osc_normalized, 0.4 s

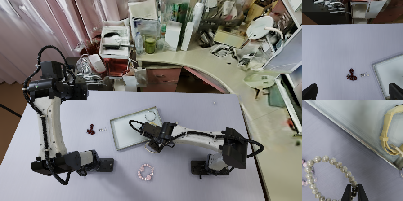R 107 -20 94, 8 13 -99, 83 -55 -1, 9. L 276 361 313, 47 2 -88, 1 -100 -2, 94. Camera -107 14 967, 48 0 -88, 3 -100 1

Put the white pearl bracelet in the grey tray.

[0.272, 0.681, -0.006, -0.004, 0.006, 0.053, 1.00, 0.000, 0.000, 0.000, 0.000, 0.000, 0.000, -1.00]
